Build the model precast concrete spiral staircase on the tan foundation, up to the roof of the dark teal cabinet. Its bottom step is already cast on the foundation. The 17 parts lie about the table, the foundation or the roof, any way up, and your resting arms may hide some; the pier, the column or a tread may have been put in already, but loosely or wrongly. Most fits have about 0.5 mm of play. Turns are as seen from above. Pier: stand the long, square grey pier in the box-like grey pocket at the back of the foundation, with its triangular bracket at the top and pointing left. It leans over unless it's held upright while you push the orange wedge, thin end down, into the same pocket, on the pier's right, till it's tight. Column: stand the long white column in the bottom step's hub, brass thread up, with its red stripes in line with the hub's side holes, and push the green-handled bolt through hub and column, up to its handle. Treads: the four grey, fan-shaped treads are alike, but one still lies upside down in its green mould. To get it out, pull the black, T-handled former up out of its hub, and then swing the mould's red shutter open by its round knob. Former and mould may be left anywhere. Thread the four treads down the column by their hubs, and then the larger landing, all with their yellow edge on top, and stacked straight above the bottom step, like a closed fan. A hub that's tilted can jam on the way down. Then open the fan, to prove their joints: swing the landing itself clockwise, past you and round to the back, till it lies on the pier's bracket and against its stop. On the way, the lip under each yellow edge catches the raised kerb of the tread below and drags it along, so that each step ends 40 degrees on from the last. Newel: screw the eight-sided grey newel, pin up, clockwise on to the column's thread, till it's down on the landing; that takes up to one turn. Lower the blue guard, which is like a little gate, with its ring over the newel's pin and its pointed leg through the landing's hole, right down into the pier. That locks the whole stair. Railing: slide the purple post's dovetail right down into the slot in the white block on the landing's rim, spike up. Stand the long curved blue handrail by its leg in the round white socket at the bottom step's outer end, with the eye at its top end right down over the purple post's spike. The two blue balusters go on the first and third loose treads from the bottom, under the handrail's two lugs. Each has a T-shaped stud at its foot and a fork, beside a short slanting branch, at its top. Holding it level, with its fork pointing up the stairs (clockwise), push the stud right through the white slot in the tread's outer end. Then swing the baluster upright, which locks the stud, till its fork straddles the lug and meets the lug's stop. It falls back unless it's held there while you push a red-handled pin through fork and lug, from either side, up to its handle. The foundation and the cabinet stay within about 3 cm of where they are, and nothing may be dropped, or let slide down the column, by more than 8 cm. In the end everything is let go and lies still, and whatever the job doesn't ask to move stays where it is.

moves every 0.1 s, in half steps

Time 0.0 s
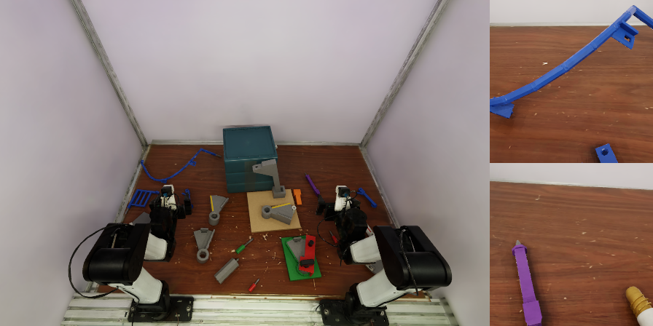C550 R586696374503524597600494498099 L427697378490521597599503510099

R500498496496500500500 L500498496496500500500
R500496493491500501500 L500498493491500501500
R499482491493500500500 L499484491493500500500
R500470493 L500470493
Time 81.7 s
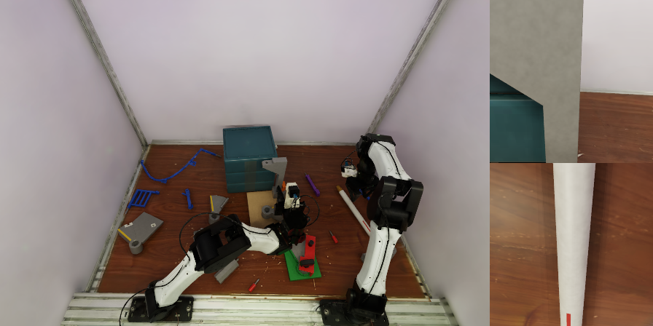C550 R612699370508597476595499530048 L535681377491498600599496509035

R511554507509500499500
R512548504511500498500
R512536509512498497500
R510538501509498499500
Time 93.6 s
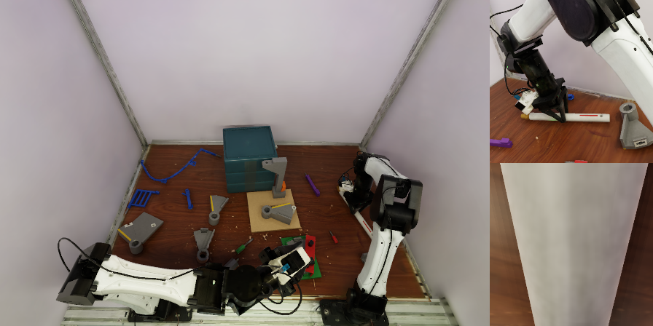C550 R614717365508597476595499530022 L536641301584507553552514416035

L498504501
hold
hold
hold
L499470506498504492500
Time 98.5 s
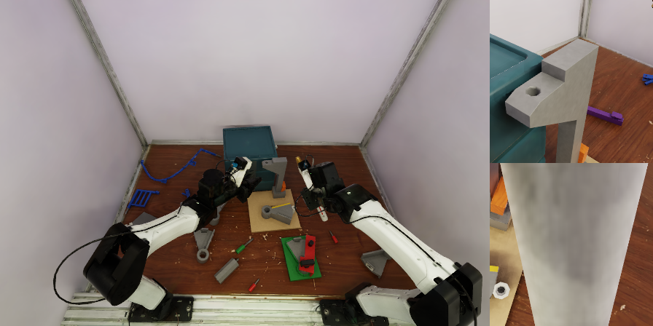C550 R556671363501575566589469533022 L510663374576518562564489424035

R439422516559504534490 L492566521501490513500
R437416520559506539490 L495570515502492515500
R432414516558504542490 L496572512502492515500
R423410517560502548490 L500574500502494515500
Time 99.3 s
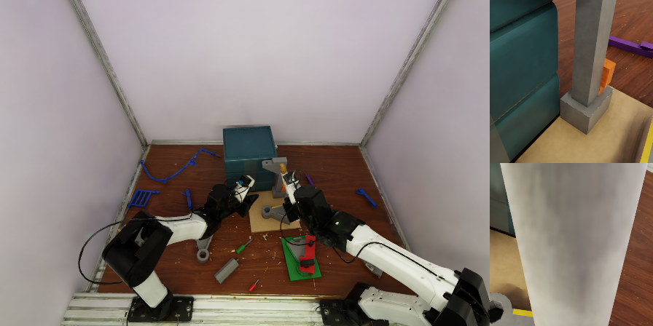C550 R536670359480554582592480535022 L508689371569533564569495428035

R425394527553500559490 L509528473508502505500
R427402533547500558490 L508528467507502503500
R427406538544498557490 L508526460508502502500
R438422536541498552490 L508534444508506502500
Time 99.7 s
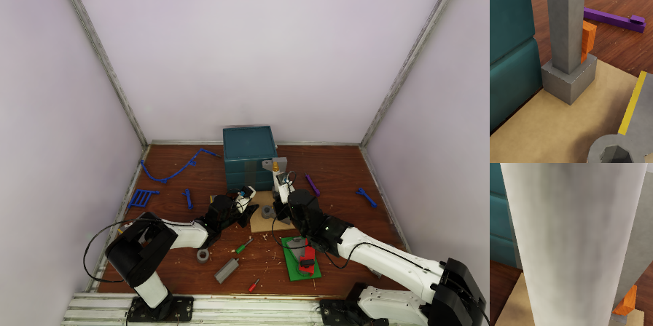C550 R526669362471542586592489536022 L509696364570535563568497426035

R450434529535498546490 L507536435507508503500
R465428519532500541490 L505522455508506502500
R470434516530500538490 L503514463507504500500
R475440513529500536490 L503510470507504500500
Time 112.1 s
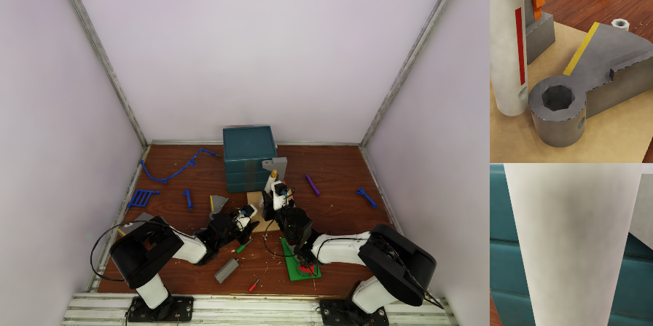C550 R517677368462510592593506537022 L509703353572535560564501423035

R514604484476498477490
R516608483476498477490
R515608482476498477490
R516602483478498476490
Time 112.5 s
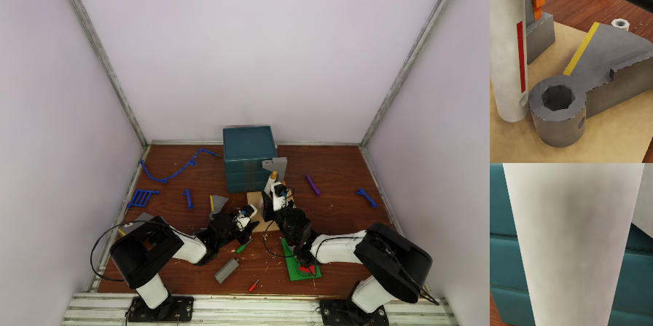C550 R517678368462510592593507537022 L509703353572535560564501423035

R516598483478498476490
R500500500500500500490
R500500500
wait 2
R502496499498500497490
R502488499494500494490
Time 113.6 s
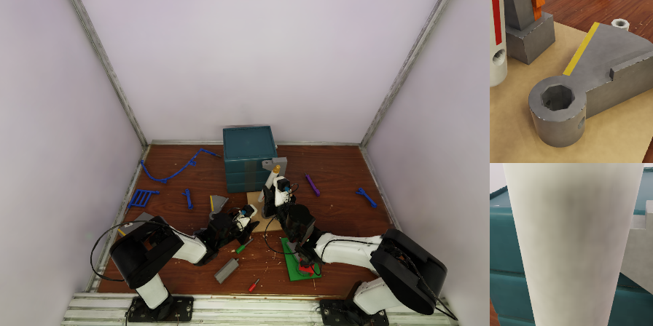C550 R518669369463505593592509537022 L509703353572535560564501423035

R497526499492498491490
R497532499491498489490
R497526499492498491490
R497526499493498493490
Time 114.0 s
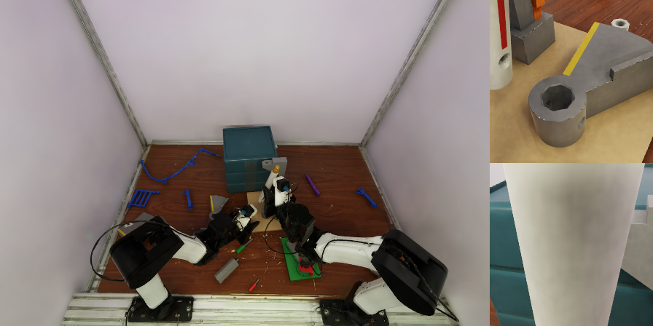C550 R518670369463507592593508537022 L509703353572535560564501423035

R497522499494498494490
R497516499495498496490
R497512499
R497510499
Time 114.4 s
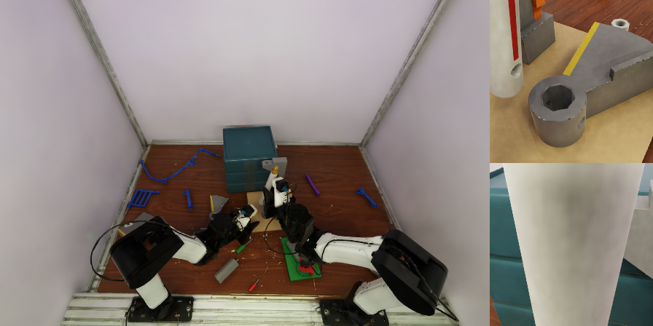C550 R518672368463510592593507537022 L509703353572535560564501423035

R497506499
hold
hold
hold
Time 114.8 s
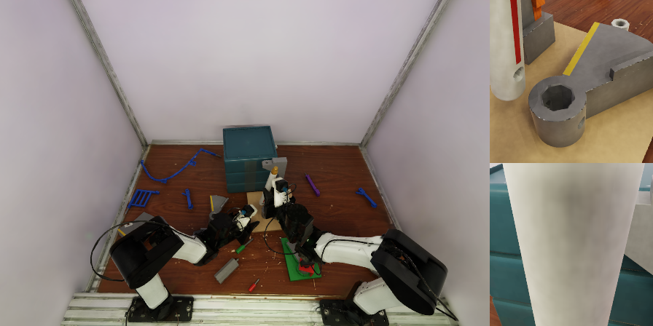C550 R518673368463511592593506537022 L509703353572535560564501423035

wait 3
R504506495497500495490
R507514493491500489490
R510520489489498486490
R513512487489498486490
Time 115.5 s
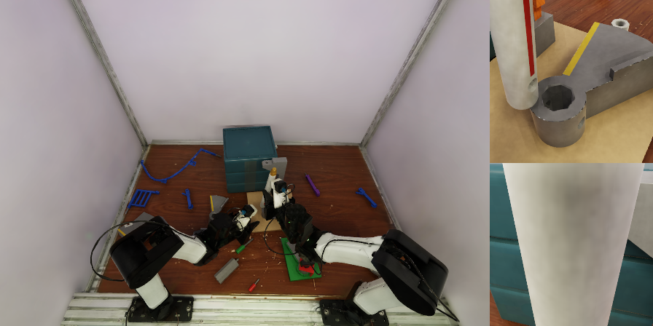C550 R518675368463515591593505537022 L509703353572535560564501423035

R514508484488498484490
R515508486489500486490
R516502488490500487490
R516496488493500488490
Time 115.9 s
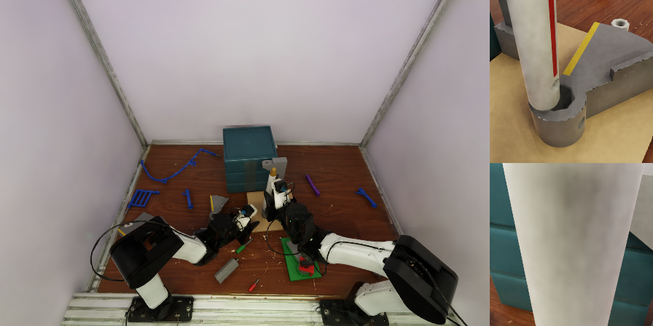C550 R519675366462521590592502538022 L509703353572535560564501423035

R513496490495500491490
R510496494496500493490
R508496498
R506494499
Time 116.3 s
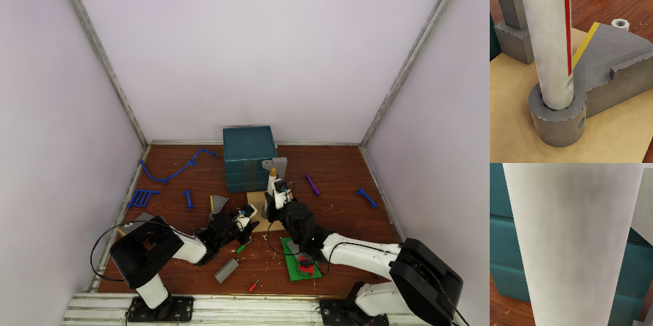C550 R520675365463524590592501538022 L509703353572535560564501423035

R508494498
R508494498
R505494497
R503496498
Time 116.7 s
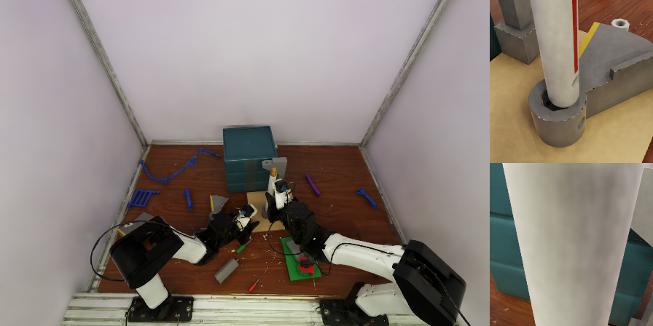C550 R520675365463525589592500538022 L509703353572535560564501423035

R502496499
R501496502
R501496502
R501496502
R501496502
R501496502
hold
R500496500
hold
R500496500
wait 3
R500494500504500502490
R500492500
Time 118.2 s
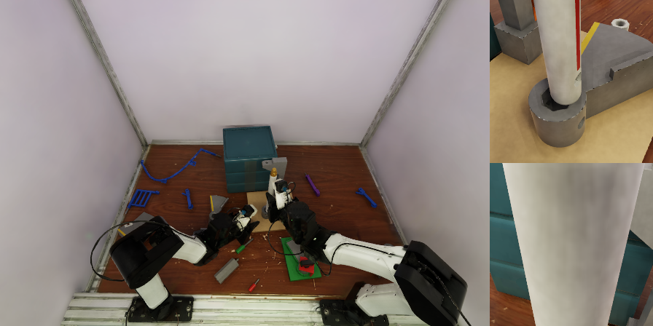C550 R521675365463525590592500538022 L509703353572535560564501423035

R498492501
hold
hold
hold
hold
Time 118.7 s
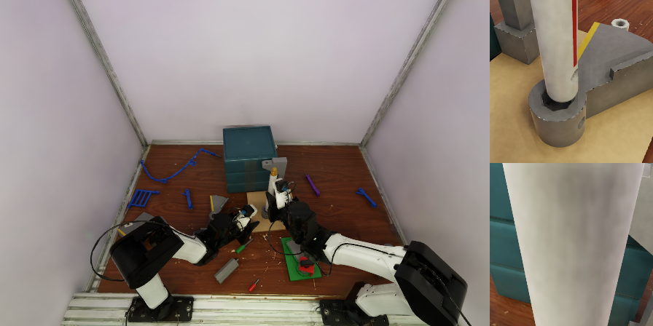C550 R520674365463523590592500539022 L509703353572535560564501423035

hold
hold
hold
R502504499
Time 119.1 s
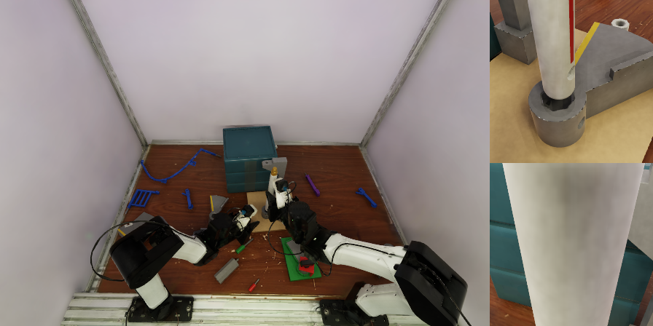C550 R520673365463522590592500538022 L509703353572535560564501423035

R502506499
R502506499
R502512499
R502516499
R500522500
R500532500
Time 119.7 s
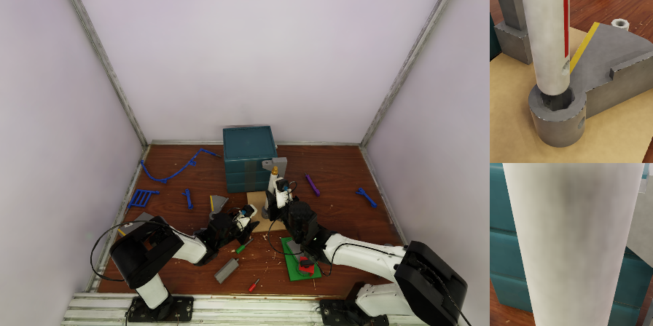C550 R520672365462520590592501538022 L509703353572535560564501423035

R500540500
R500544500495498496490
R499540498495498496490
R499536498
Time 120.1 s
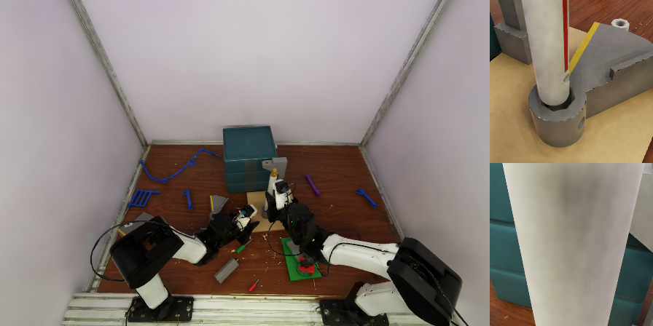C550 R520675366462521590592501538022 L509703353572535560564501423035

R500536500
R499536498495498496490
R501542497495498496490
R502548496492498495490
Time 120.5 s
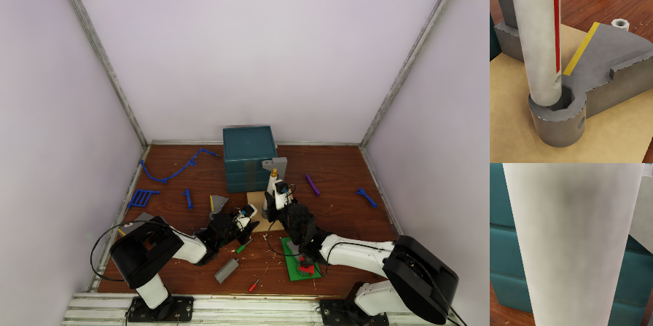C550 R520675366462518591592502538022 L509703353572535560564501423035

R502548496491498494490
R502556496490498492490
R502562496489498490490
R504562495489498490490
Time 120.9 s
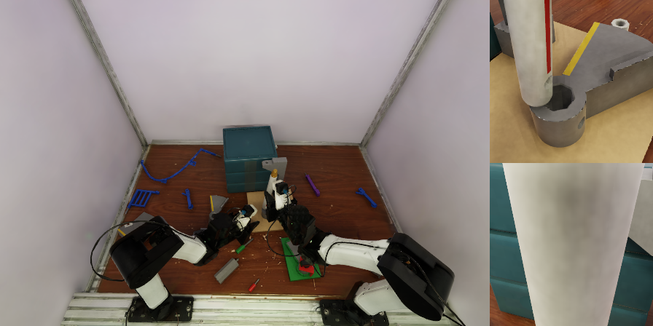C550 R519675367462515591592503538022 L509703353572535560564501423035

R505568492487498490490
R506574491485498488490
R505574492484498486490
R505580492483498487490
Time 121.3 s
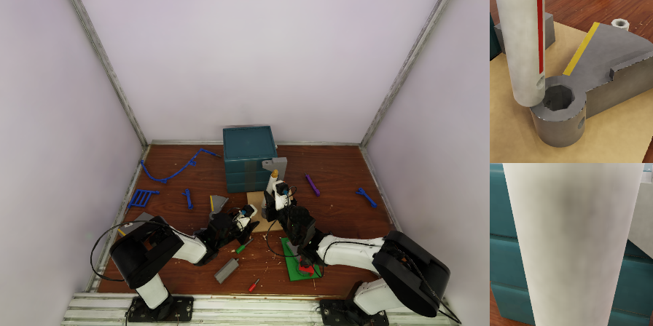C550 R519675367461512591592503538022 L509703353572535560564501423035

R506588491482498485490
R508588490481498484490
R500500500500500500490
R500500500500500500490
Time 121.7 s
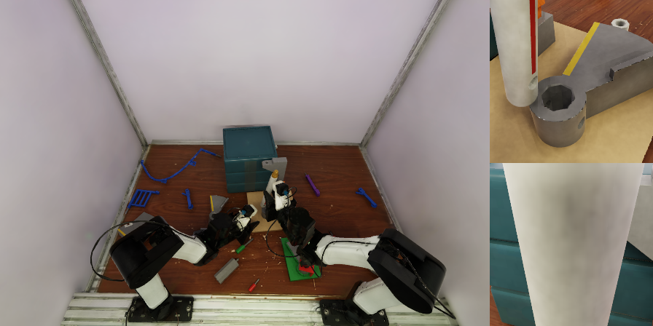C550 R519675367462510592592504538022 L509703353572535560564501423035

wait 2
R502512496491498494490
R504520491485498488490
R504522491484498486490
R502520492482498485490
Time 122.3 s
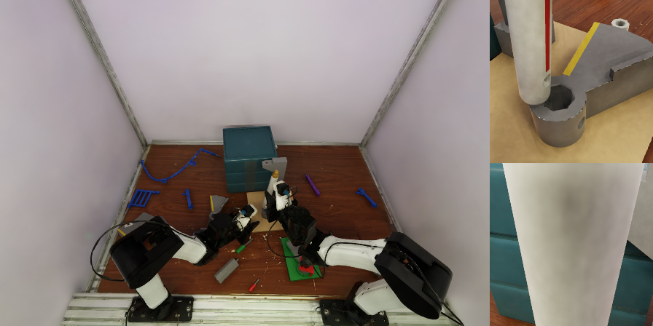C550 R520675366462514591592503538022 L509703353572535560564501423035

R502518492481498484490
R501508490483498487490
R499498491487498490490
R499500494489498493490
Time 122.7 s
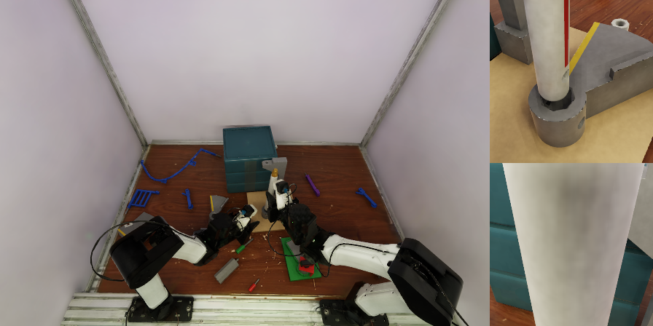C550 R521674366463520591593500538022 L509703353572535560564501423035

R499502498492498495490
R499508498492498495490
R496508498493498497490
R494504499
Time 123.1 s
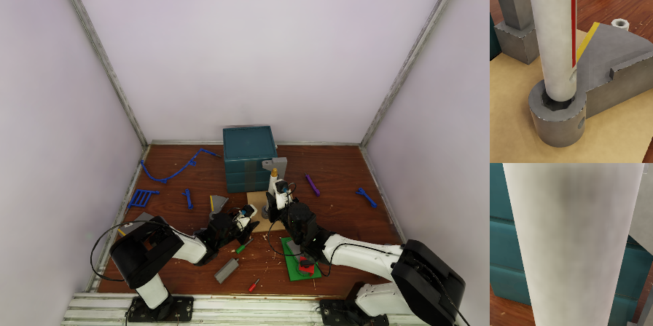C550 R521675365463523590593499538022 L509703353572535560564501423035

R494500499
R496498500
R494498499
hold
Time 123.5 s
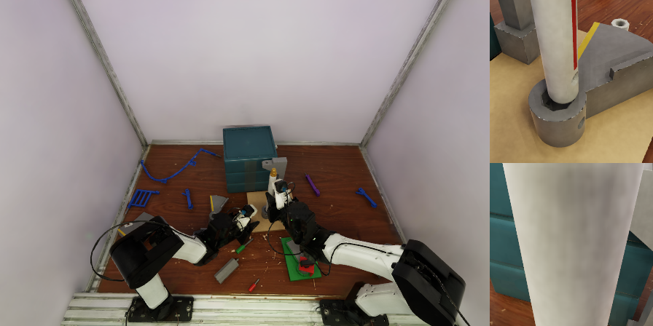C550 R520675365463524590592499538022 L509703353572535560564501423035

hold
hold
hold
hold
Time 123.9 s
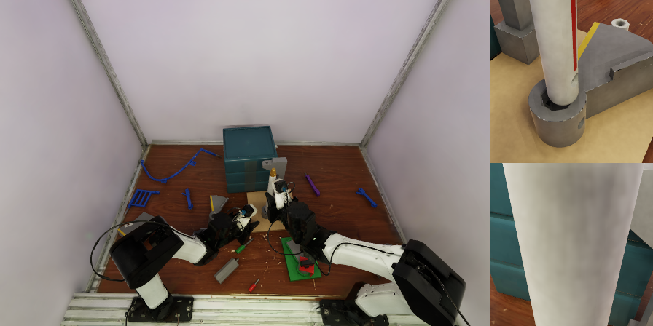C550 R520675365463524589592499539022 L509703353572535560564501423035

hold
R497498499
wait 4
R497502499502500503490
R497506499505498504490
R496512500
R498522501
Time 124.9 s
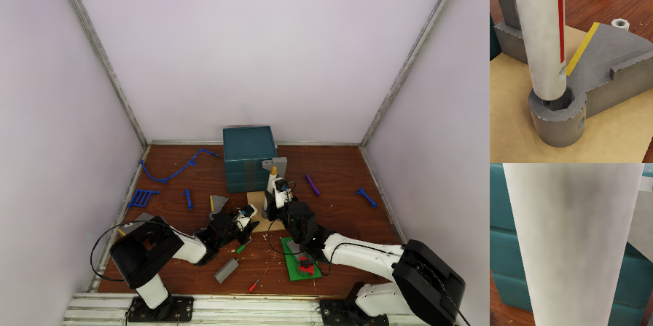C550 R519672366462520590592502539022 L509703353572535560564501423035

R499536498
R502548496494500494490
R502550496494500494490
R502546496495500496490
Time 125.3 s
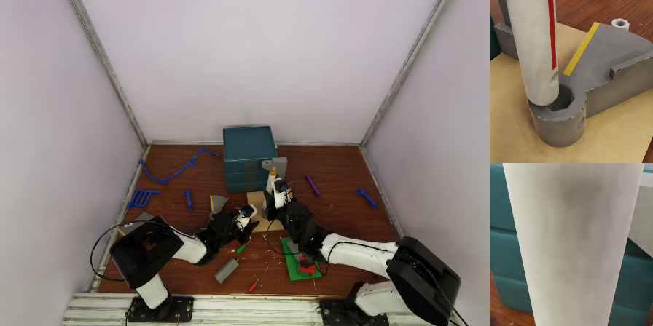C550 R519674366461520590592502539022 L509703353572535560564501423035

R504548495495500496490
R506548494497500495490
R506544494497500495490
R506550494494500494490
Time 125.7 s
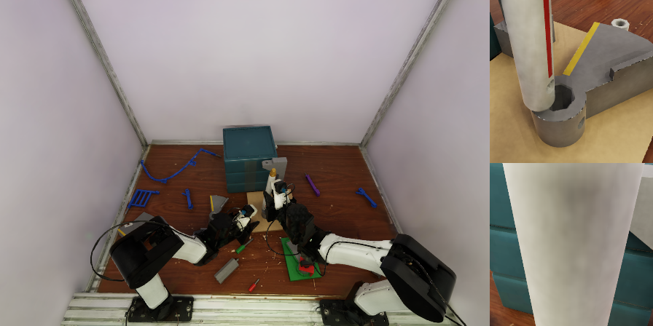C550 R518675366461518590592503539022 L509703353572535560564501423035

R506556494493500493490
R507556493493500493490
R509562492492500491490
R508568490491500489490
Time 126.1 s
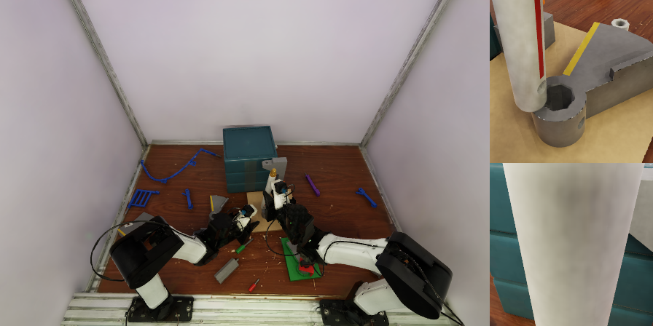C550 R518675367461515591592504539022 L509703353572535560564501423035

R508570490490500487490
R510576489487498487490
R510582489486498485490
R512582488486498485490
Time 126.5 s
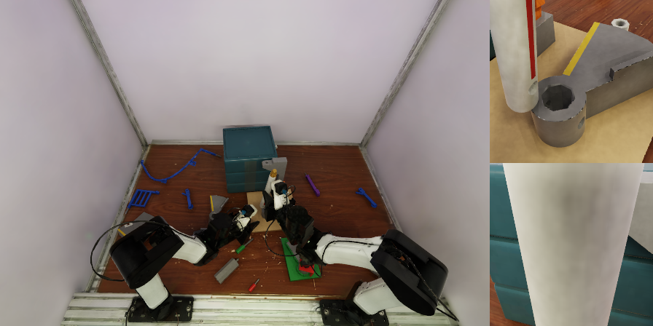C550 R518675367461512591592505539022 L509703353572535560564501423035

R512588488485498483490
R513594487482498483490
R513596487481498481490
R513602487480500479490
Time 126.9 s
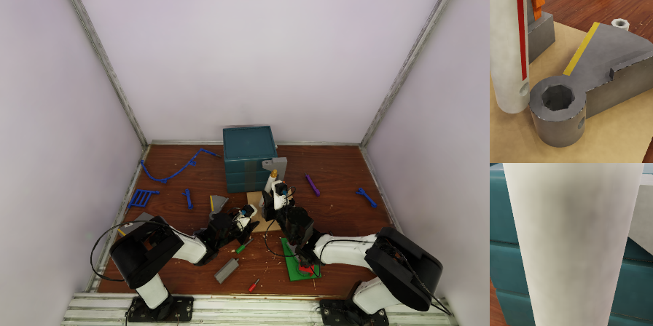C550 R517675368461510591592506539022 L509703353572535560564501423035

R515606486480500479490
R517604485479500478490
R518598484481500477490
R520596483481500477490
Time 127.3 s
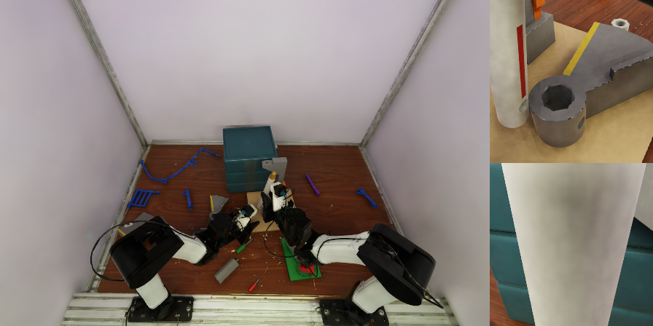C550 R516678368460511591592507539022 L509703353572535560564501423035

R520602483481500477490
R521600485480500475490
R521596485480500475490
R523588484482500474490
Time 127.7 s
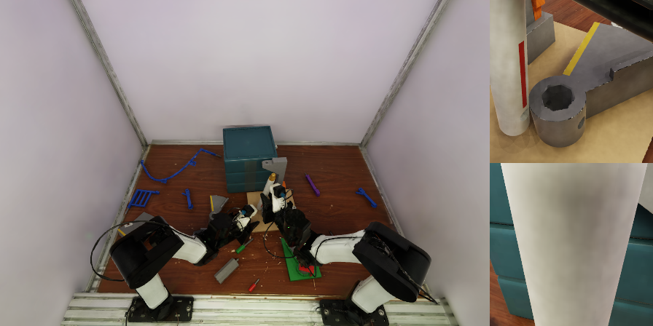C550 R516680368459512591591507540022 L509703353572535560564501423035

R523588484483502475490
R523588484483502475490
R524588485482502474490
R500500500500500500490
R500500500
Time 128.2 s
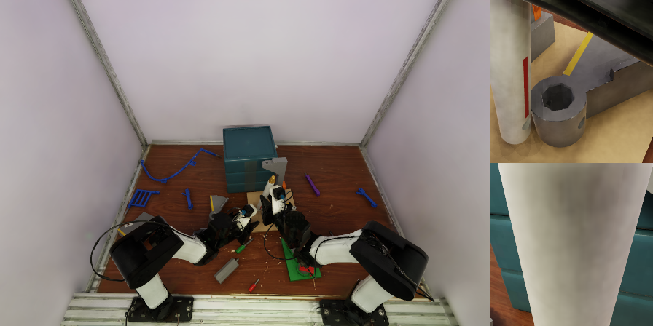C550 R516682367458512590591507541022 L509703353572535560564501423035

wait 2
R504494502498502497490
R506486501495502496490
R504474500495502496490
R504462500
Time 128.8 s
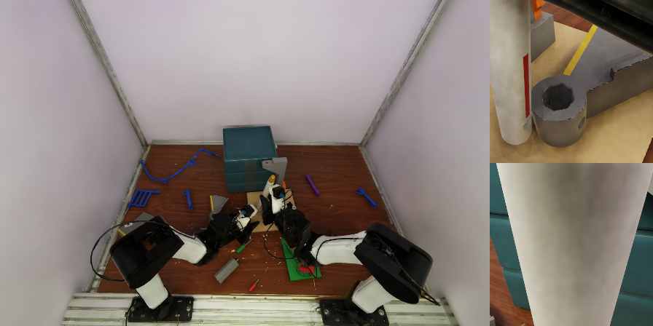C550 R516681366458514590591507542022 L509703353572535560564501423035

R506448501502502499490
R506436506506504501490
R507444507507504503490
R505452509507504503490
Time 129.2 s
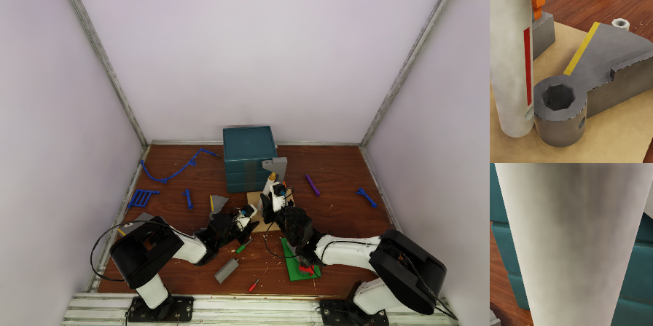C550 R516677366457516589590508542022 L509703353572535560564501423035

R504460510507504503490
R502462508508502502490
R502462508509502504490
R501462506509502504490
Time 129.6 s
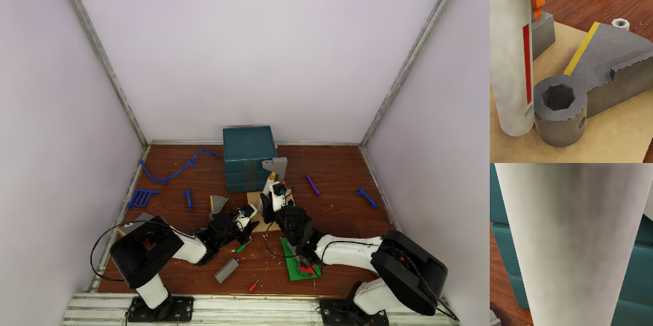C550 R516677366457516589591507542022 L509703353572535560564501423035

R501462506508502505490
R500466504508502505490
R499474506506502506490
R497486502
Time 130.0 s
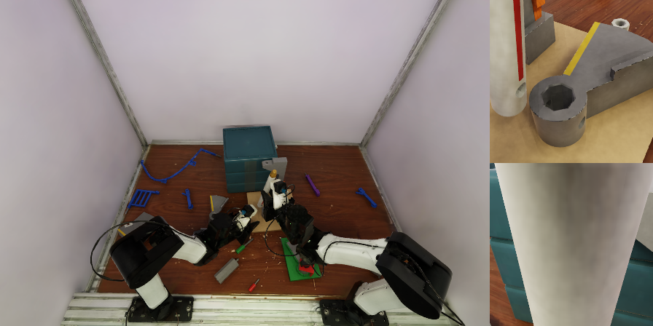C550 R516673366459514590591506541022 L509703353572535560564501423035

R496492500
R496494500
R496494500
R496494500
R496494500
R496496500
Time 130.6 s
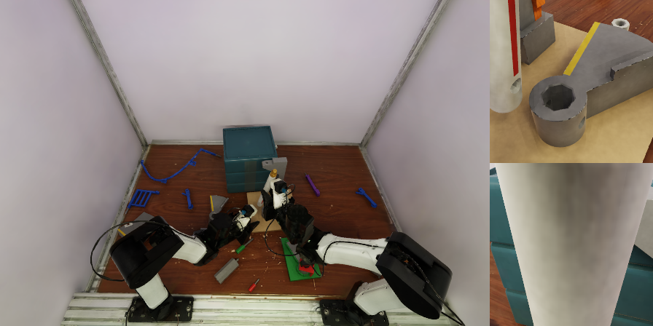C550 R516672366459512590591507541022 L509703353572535560564501423035

hold
hold
R497504499
R497506499
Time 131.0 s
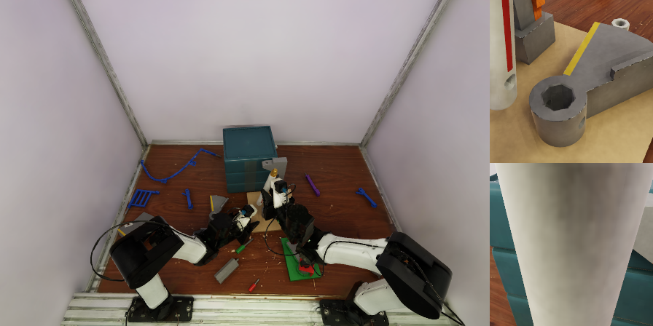C550 R516671367459511590591507541022 L509703353572535560564501423035

R498506501
R500506500
R500506500
R500506500
R500506500
R500504500
